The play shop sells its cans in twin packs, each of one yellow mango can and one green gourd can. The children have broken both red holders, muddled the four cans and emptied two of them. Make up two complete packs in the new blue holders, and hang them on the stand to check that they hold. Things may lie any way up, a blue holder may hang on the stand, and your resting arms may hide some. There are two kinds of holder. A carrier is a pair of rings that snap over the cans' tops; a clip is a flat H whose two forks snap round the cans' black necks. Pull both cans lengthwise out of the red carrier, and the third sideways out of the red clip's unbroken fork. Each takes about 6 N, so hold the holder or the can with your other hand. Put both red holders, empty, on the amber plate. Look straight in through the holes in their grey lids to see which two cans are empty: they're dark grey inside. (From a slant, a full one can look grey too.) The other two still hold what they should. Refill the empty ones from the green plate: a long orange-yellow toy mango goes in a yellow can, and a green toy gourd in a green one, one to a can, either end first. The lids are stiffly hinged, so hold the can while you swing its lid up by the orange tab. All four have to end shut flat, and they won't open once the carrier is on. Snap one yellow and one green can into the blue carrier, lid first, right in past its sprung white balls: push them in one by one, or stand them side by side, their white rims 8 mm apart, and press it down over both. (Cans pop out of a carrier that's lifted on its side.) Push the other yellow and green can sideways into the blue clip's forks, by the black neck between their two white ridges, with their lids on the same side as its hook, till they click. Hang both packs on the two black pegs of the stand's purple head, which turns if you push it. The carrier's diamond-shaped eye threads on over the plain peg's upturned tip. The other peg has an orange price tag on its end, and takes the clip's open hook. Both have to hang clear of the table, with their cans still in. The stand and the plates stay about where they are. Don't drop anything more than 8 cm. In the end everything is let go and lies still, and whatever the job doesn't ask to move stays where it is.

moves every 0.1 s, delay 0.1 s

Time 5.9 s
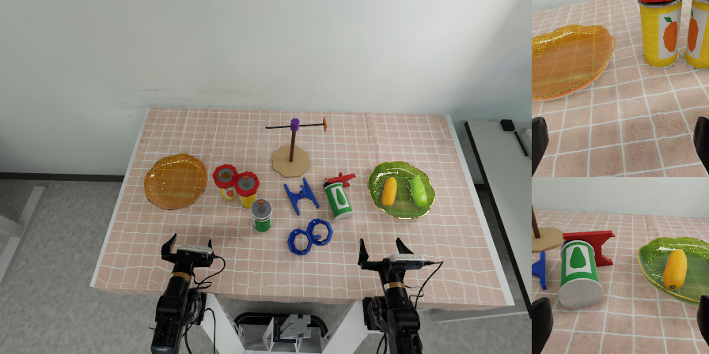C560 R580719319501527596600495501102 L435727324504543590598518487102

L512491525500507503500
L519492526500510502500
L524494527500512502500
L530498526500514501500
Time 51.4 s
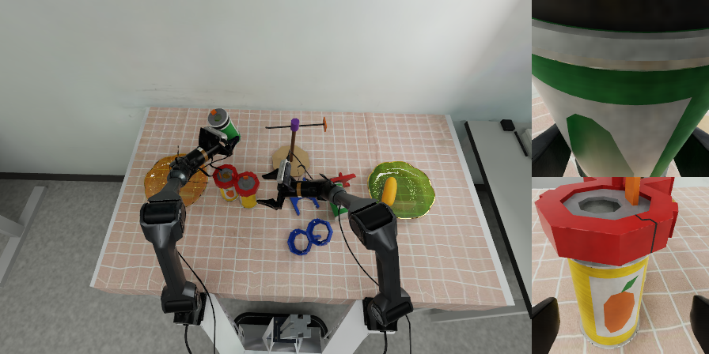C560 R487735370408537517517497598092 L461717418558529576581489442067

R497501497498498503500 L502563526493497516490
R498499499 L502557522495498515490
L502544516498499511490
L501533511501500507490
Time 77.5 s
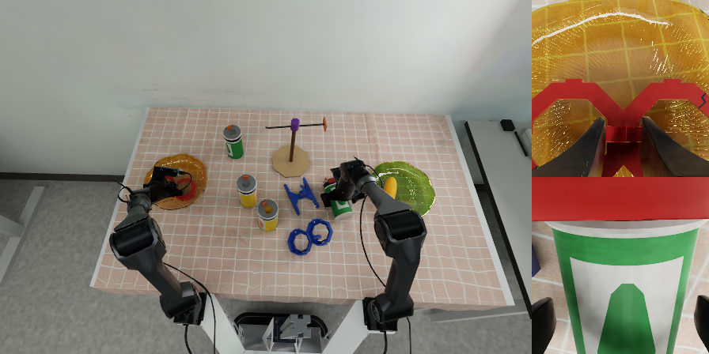C560 R561749362503600492597499525098 L405743380511577562598500482022

R500502499
hold
hold
hold
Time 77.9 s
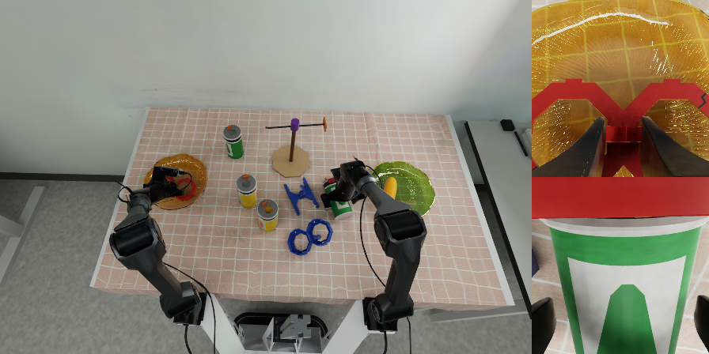C560 R561749361503600492597499525098 L405743380511577562598500482022

hold
R499499500500500500460
R500500500500500500460
R500499500500500500460
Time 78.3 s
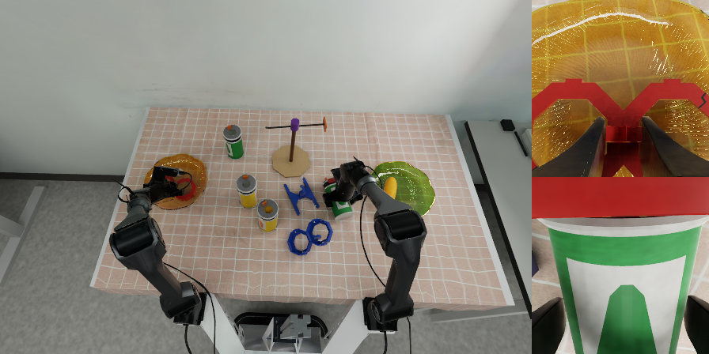C560 R561749361503600492597499524075 L405743380511577562598500482022

R500499500500500500460
R500500500500500500460
R500500500500500500460
hold
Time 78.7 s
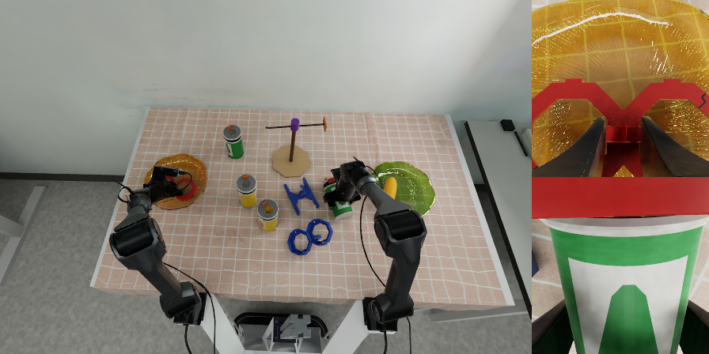C560 R561749361503600492597499524067 L405743380511577562598500482022

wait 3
L500500500500500500522
L500500500500500500522
L500500500500500500517
hold
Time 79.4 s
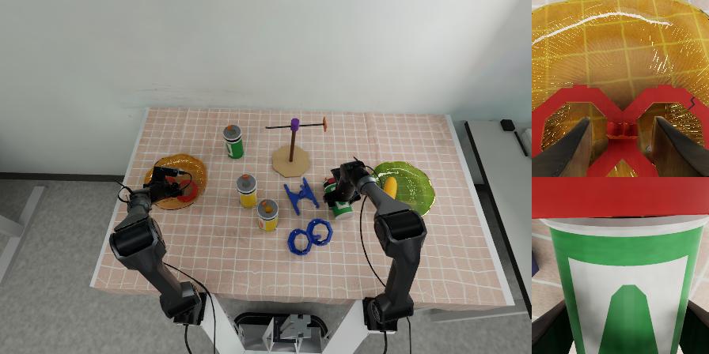C560 R561749361503600492597499524067 L405743380511577562598500482041

hold
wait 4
L498490492
L497479484
L498468481
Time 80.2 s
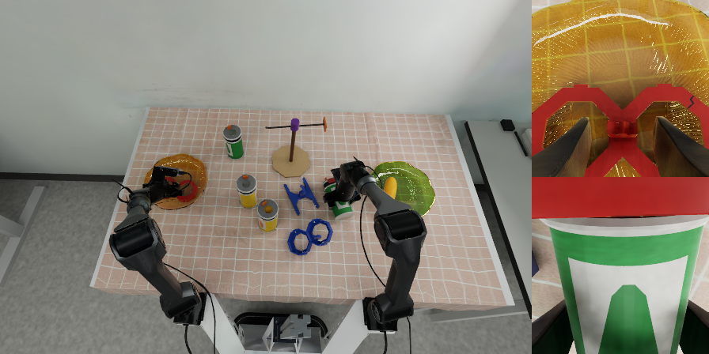C560 R561749361503600492597499524067 L405741379511577563598501482042

L501462481
L520464496500505499500
L536466511501509499500
R497498499501502506490 L553468524502512498500
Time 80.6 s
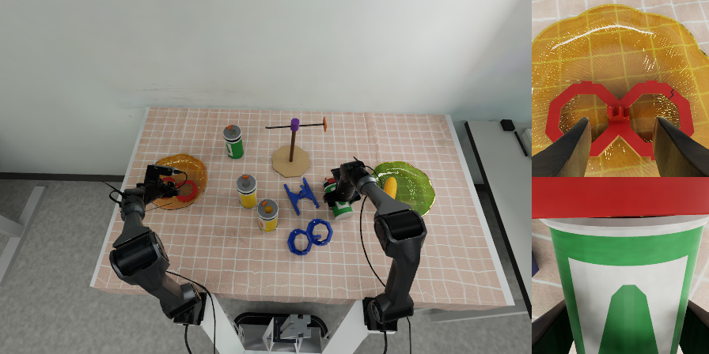C560 R561749361503600492597499524067 L407730375512577563598501481042

R495497497502505511490 L563469529503514497500
R493493498504511519490 L568470527503515496500
R492489501507515525490 L570469523503515496500
R488482506513517526490 L571470518502514497500
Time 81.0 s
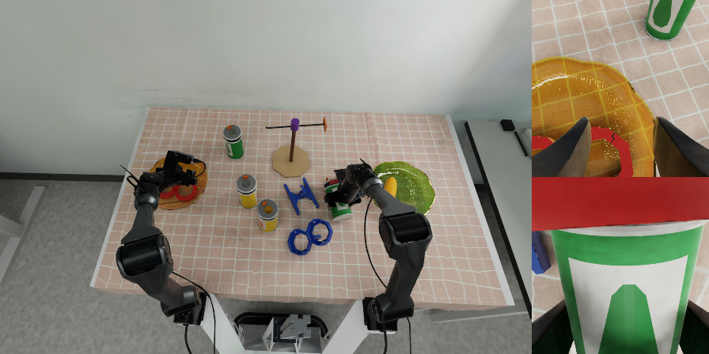C560 R560749360490599494598511516067 L427721383524575562594498465042

R484475511519517525490 L572470514502514497500
R474468514526514520490 L572470508502513497500
R466464515532512515490 L572470504502513496500
R469463512535512509490 L572470499502513496500
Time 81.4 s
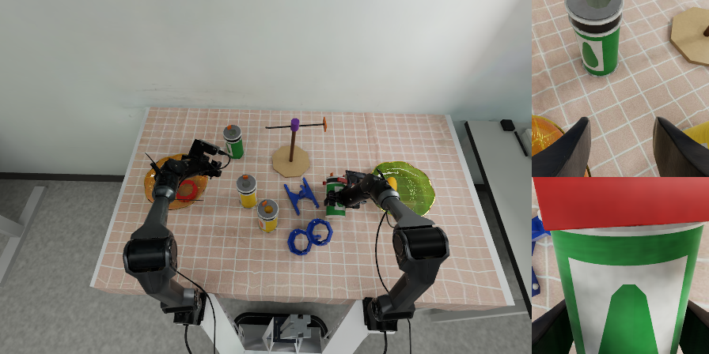C560 R555744360468594513595532502067 L449714387536573559588495452042

R474462508536512505490 L571469496502513496500
R474465507536506499490 L571469491502513496500
R470468509537499494490 L570468487501512496500
R467469509535494492490 L569469482501512496500
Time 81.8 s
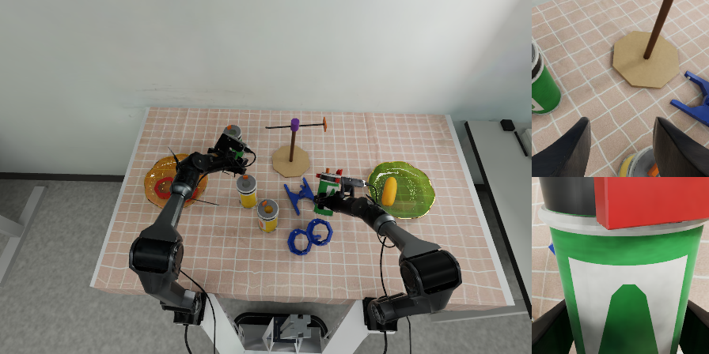C560 R543735361467579552594535506067 L476704384549570552578492438042

R476474509527493495490 L545478487501508498500
R471471508527490498490 L544478485501508498500
R470470505530486499490 L550475479501509497500
R467468503535482497490 L560470473501511496500
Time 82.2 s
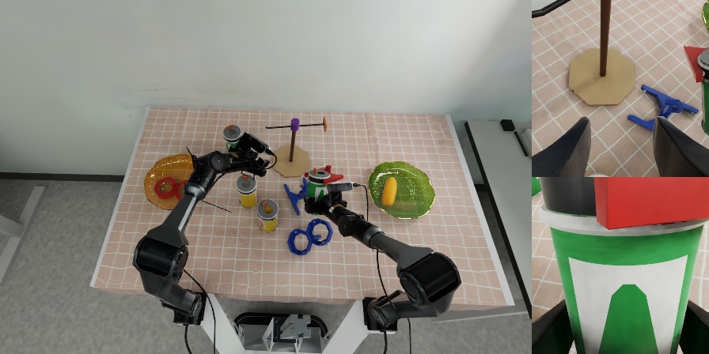C560 R534731361468565568595523523067 L493697378557568547570489430042

R466468500535481499490 L561470468500511495500
R464467497534480500490 L557470466500510495500
R467468496528483502490 L544476471500508496500
R470470495524486503490 L533480476501506498500
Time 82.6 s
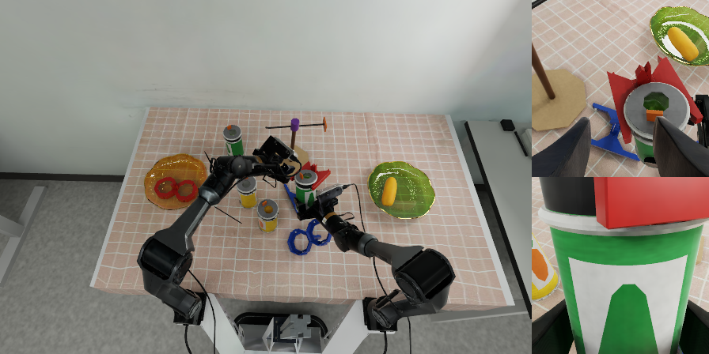C560 R525725360455544578588507547067 L513689367566565538560485422042

R480476498516491503490 L518486487501503499500
R489482500511495503490 L508490494
R494486502507498502490 L502493499
R496487503506499502490 L501494500
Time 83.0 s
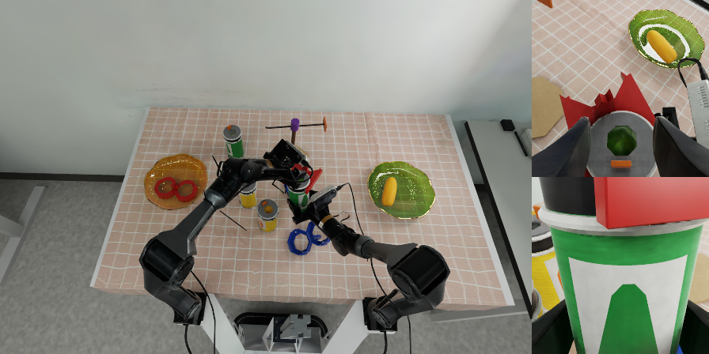C560 R519721359447533578583502555067 L519686363568564535557484419042

R496487503506499502490 L501494500
R496487504506499502490 L501494500
R497489503505499501490 L501494500
R497492502503499501490 L500496500
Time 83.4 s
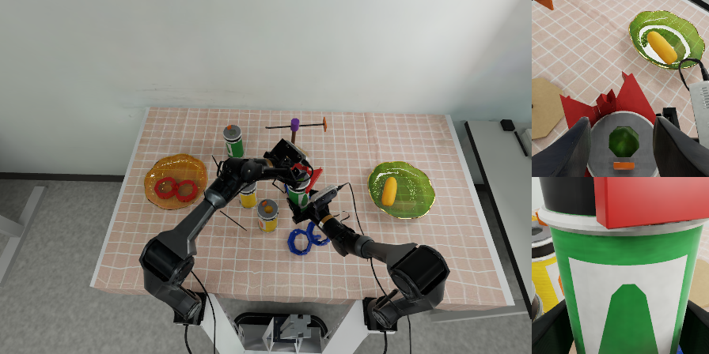C560 R519720359447531579583501556067 L519686363568564536557485419042

R498495502 L500497500
R498496502
R499497501
hold
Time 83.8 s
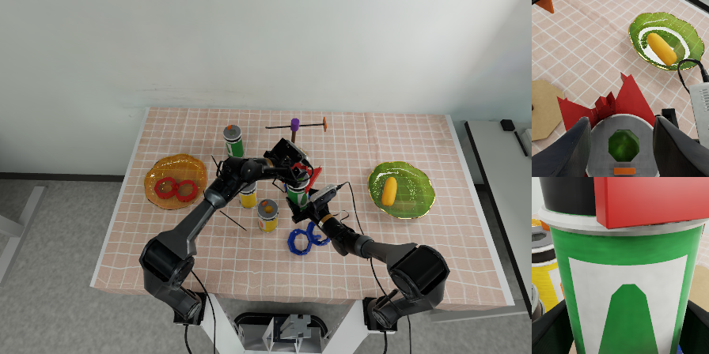C560 R518719359446529579582500557067 L519685363568564536557485419042

hold
hold
L501502502499494500500
L501504504498489501500
L502507507497481502500
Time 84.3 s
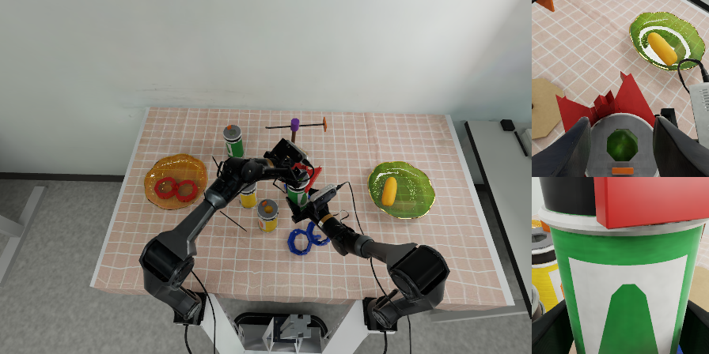C560 R518718359446529579582500557067 L519685362567565537559485421042

L502508510497476503500
L502508512497475502500
L502509514498476502500
L506516517498483501500
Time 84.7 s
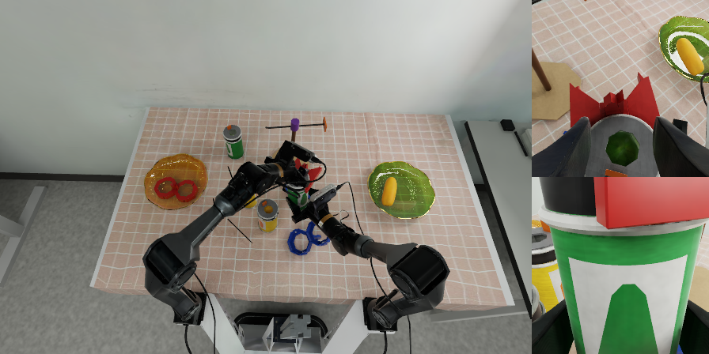C560 R518718359446529579582501557067 L520686364553568550577485438042

L509521518499490501500
L511524519499496501500
L513523519
L510516514
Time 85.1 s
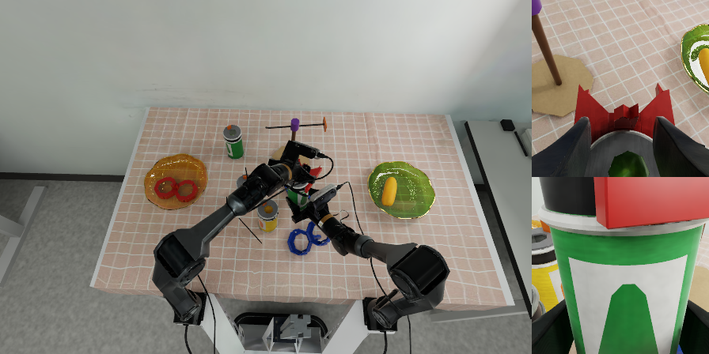C560 R518718359446529579583501556067 L522692368546570555584485448042

L506509509
L503505506
L502503506
L502504505
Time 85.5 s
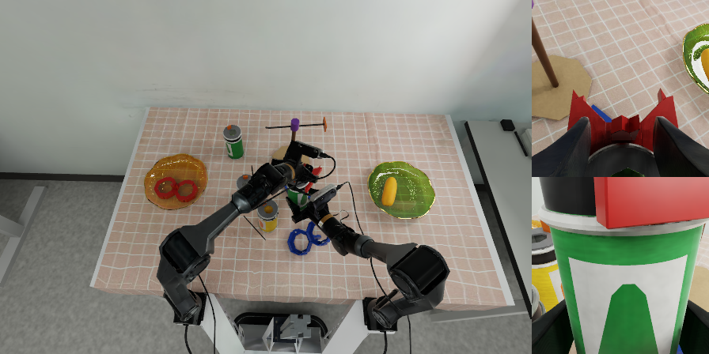C560 R518718359446529579583501556067 L524694370546570555584485448042

L502504505
L501504504
L500503503
L499501502
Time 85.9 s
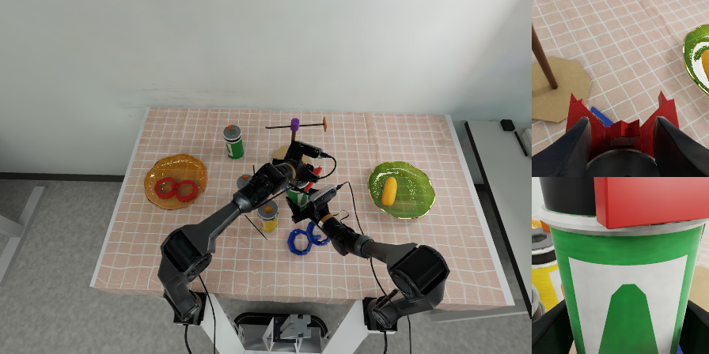C560 R518718359446529579583501556067 L524695371546570555584485448042

hold
hold
L500500500500500500460
L500500500500500500460
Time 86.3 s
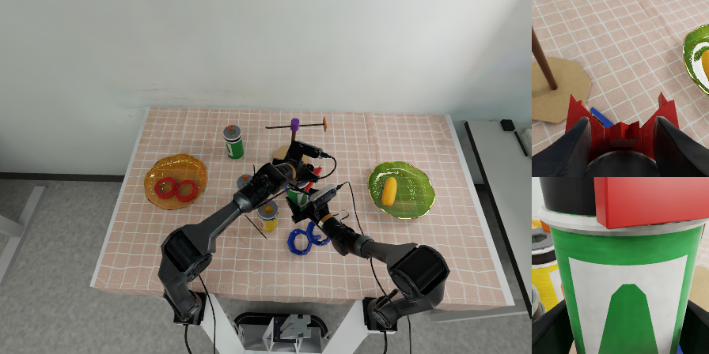C560 R518718359446529579583501556067 L525695371546569555584485448035

L500500500500500500473
L500500500500500500483
L500500500500500500483
L500500500500500500483
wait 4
R499500500500495500490 L502500498501507500490
R499500499500490500490 L504499496501514499490
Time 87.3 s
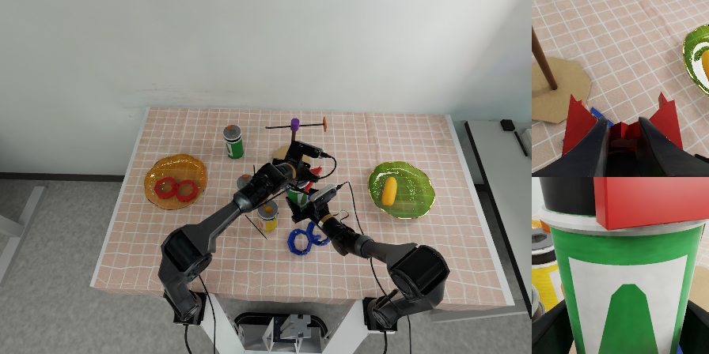C560 R518718359445529579582501557067 L525695371546569555584486447018

R498500498500488500490 L506499497502517499490
R496501497500488500490 L506500497502516498490
R496500496501491499490 L505500500502511499490
R495500496501494499490 L506499504502506499490
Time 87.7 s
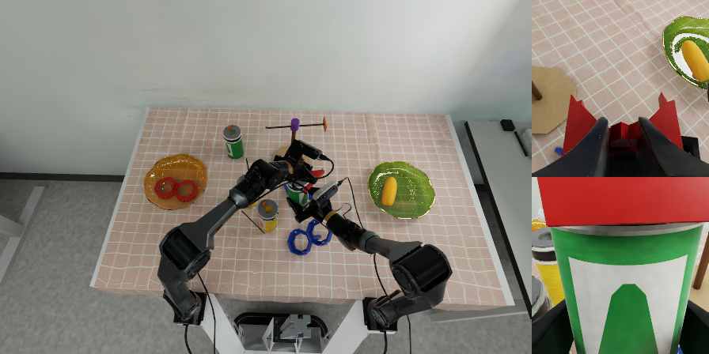C560 R518718359437529572576502565067 L527694370556568547574485434018

R495500495502496499490 L507499508
R493499494503496498490 L509497511
R492499494504495497490 L510497513
R491499493504495497490 L511497514
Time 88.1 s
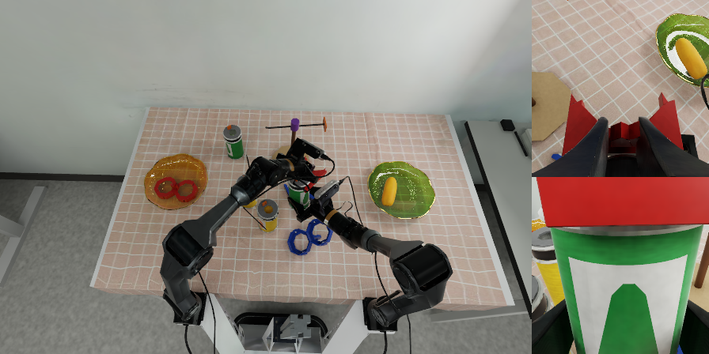C560 R519718360436529571575504566067 L529695371558568545571485432018

R493499495503496498490 L512497514
R495499496503497498490 L512498514
R498500499501499499490 L511498511
R502501502500501500490 L510499509
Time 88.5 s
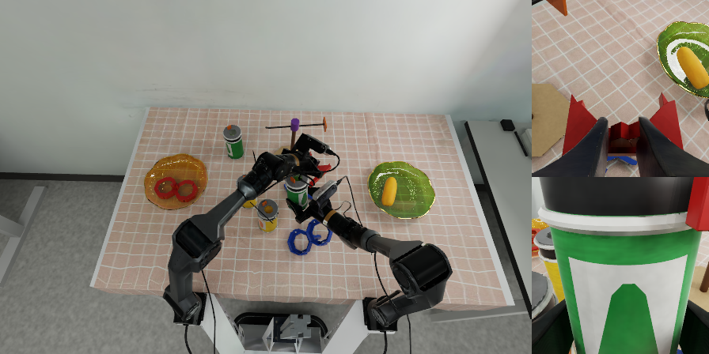C560 R517718359435529570573502568067 L533695376558567546571485431018

R503501502 L507498505
R502502501 L504497502
R502502501 L502497500
R502501501 L501497498
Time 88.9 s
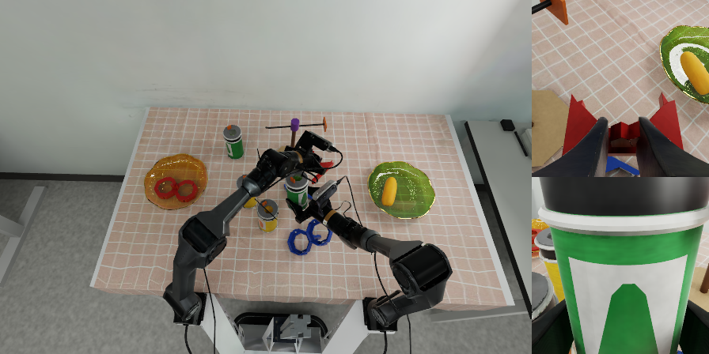C560 R517718359434528570573501568067 L535696379558567546572485432018

R501502501 L501497498
R502502501 L501497498
R502502501 L500497498
R501502501 L500497498
R501502501 L501498498
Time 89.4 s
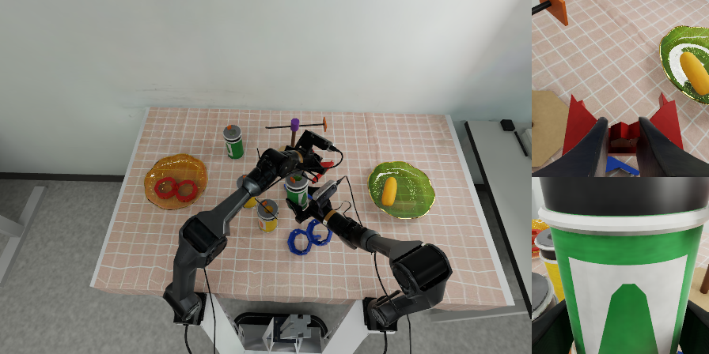C560 R517718359434528570573501568067 L535696379558567546572485432018

R501502500 L501498498
L501498499
L501498499
L501498499
L501498499
hold
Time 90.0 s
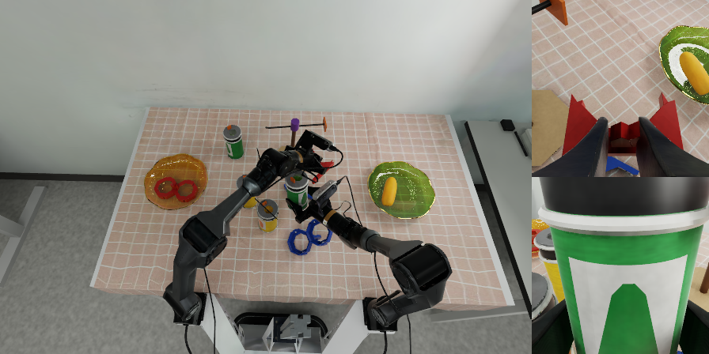C560 R517718359435528570573502568067 L535696379558567546572485432018

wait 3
L500489507496497495490
L500479514493493491490
L487461514488489483490
L471450511485487478490
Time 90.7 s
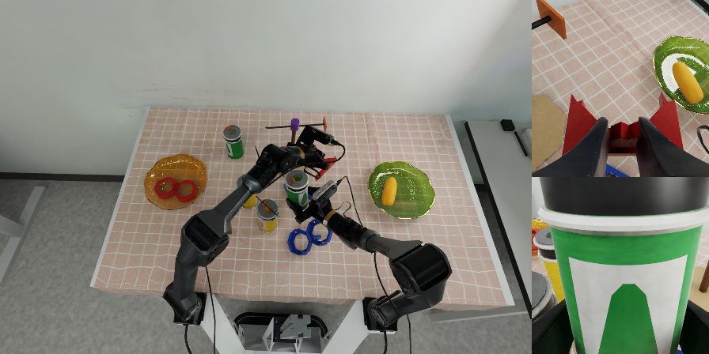C560 R517718359435528570574501568067 L536691379560566546572481433018

R507499513500503501490 L454443503483487476490
R514497526501505502490 L445434495485488475490
R526495544503509503490 L436444499489488479490
R533492555504510504490 L431459506492488483490
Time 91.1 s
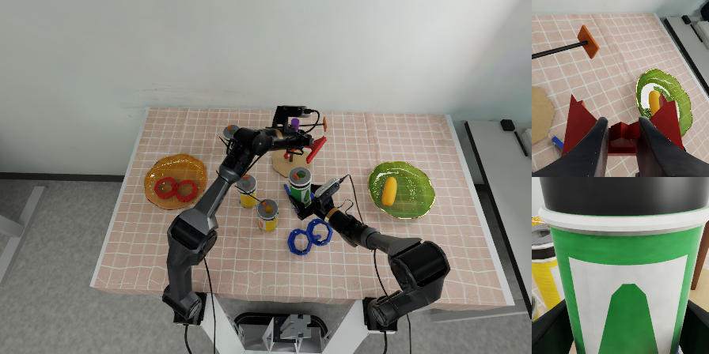C560 R521719364438528573577502564067 L522671382568557545573450453018

R540492559504511505490 L430492519496488493490
R545493558504511505490 L432520528498488502490
R548497556504512505490 L433536531499489508490
R550501555503513505490 L433539531501489509490
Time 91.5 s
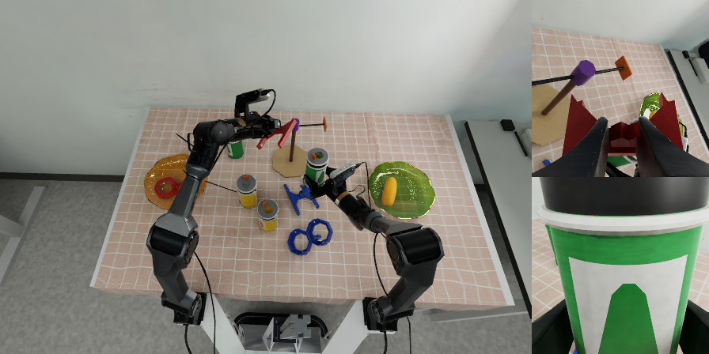C560 R537719383449523583585502552067 L499666389565554553575443466018

R549507555503514505490 L430536527502489510490
R548511556503516505490 L429534523503488510490
R536518559504515503490 L428533517502489510490
R527524562505514501490 L426534513502489510490
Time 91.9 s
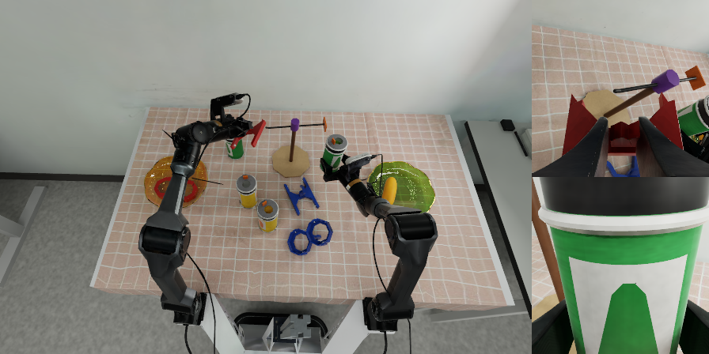C560 R553724401462519591593505537067 L477679398552560561584452476018

R512529555506510498490 L426537509501490512490
R503531547505507496490 L427539506501491512490
R498529530504504497490 L430543504500493514490
R495527516503501498490 L431547502500495515490
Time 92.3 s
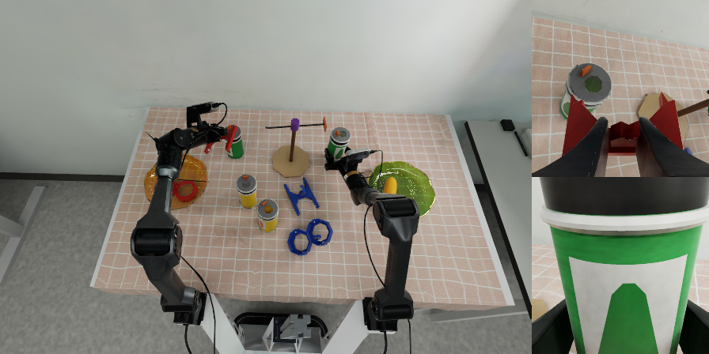C560 R560737418475517595597502525067 L453691402537566566592464485018

R494518507503500499490 L434551500499498517490
R495510504503499500490 L436557498497500518490
R495500503503499500490 L438561494495502518490
R495499502 L439563490494503518490
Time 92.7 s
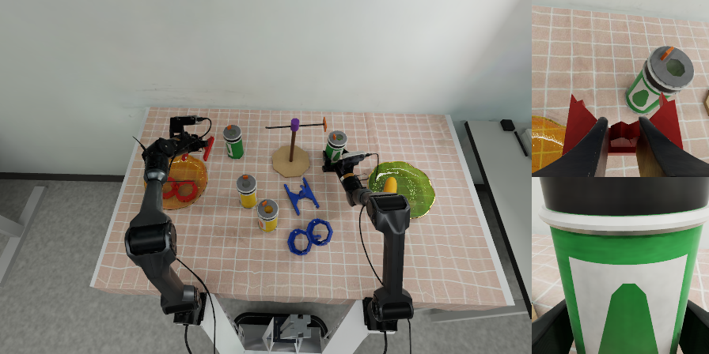C560 R560745420476515596597501524067 L432705402523571567597482486018

R495499502 L448560488495503515490
R496499501 L457556487496502512490
R496499501 L472552490497501507490
R496499501 L483549494497500504490
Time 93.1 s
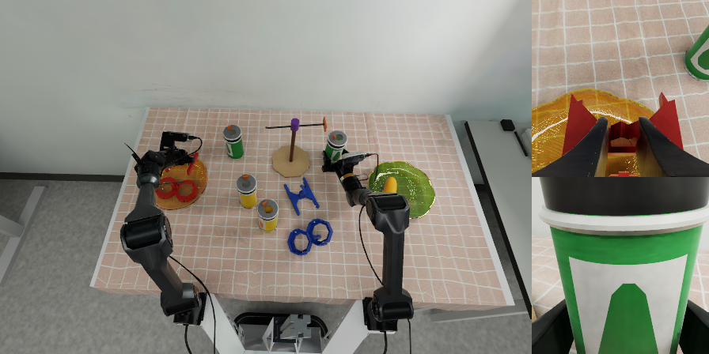C560 R560745420476515596597500525067 L416722399513576563598498482018

R496499501 L491547496
R497499501 L494546497
R498499501 L496538497
L496530497
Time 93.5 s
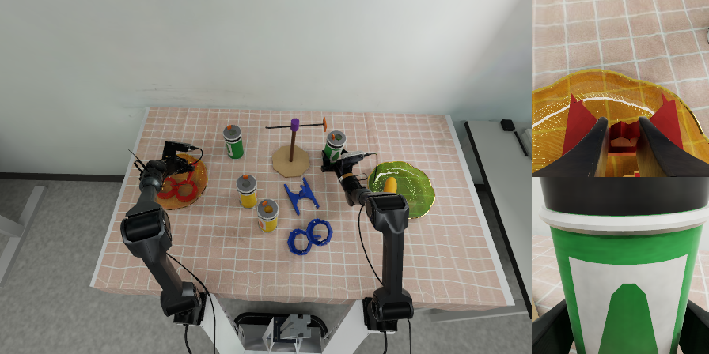C560 R559745420475515596597500525067 L414735399511577563598501481018

L497520496
L498514496
L498511495
L498511495
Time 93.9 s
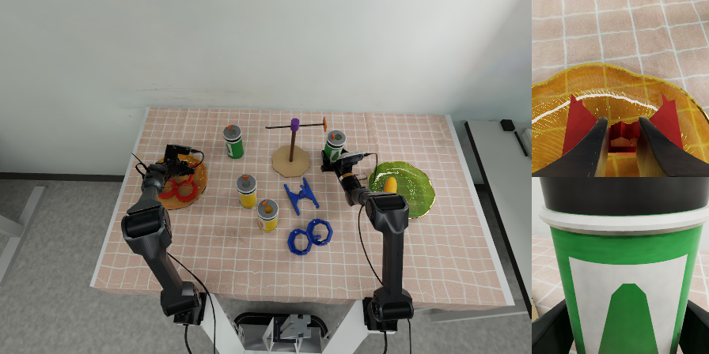C560 R559745421475515596597500525067 L414739400511577563598501482018

L498511495
L499511494
L498509495
L498506497
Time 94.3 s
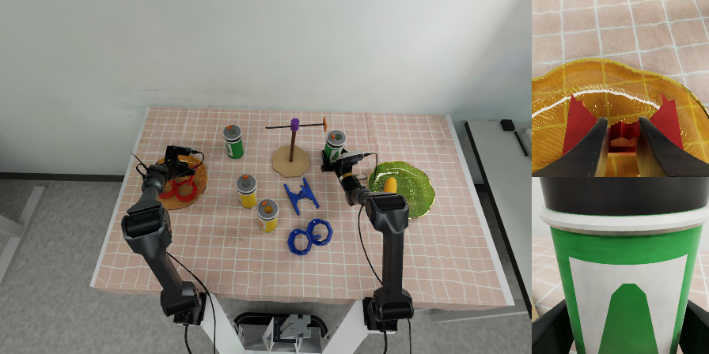C560 R559745421475515596597500525067 L414740399511577562598500482018

L498503499
hold
hold
hold
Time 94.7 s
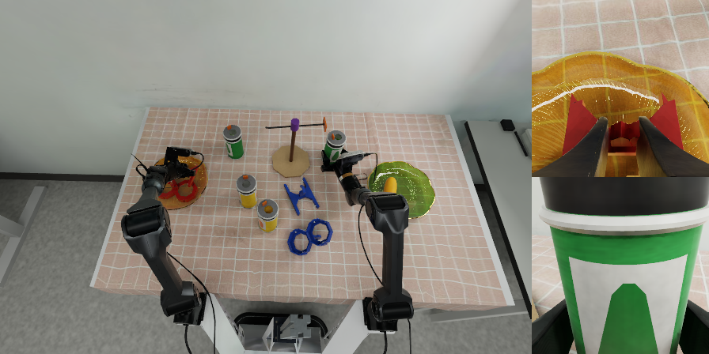C560 R559745421475515596597500525067 L413741398511578562598500482018

R500500500500500500522 L500500499500500500534
R500500500500500500522 L500500499500500500534
R500500499500500500517 L500500500500500500526
L500500500500501500507
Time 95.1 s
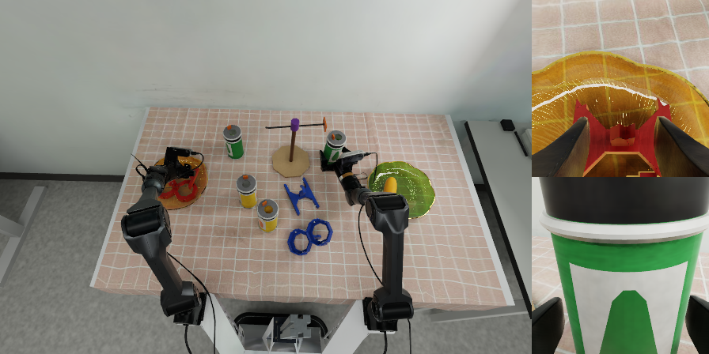C560 R559744421475514596597500525086 L413741398511578562598500482047

R500502499
R500503499
R501502499
R503501490
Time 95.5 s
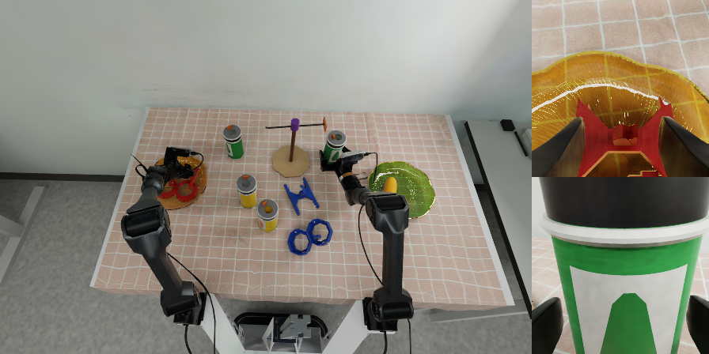C560 R559744421475514596597500525087 L413741398511578562598501482050

R505501480
R505496469497501498500 L500489492
R506491463496501497500 L498478484
R497485460489502493500 L499467478
